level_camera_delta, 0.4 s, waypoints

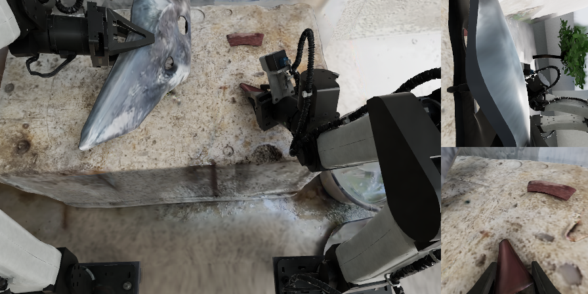R 85 595 340, -50 51 70, 85 14 51, 37. L -120 432 345, 94 29 16, 32 -93 -20, 18. Camera 617, 1 94 34, 100 -1 0

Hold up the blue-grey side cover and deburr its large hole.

R509509520517503493463 L497541499492498499482
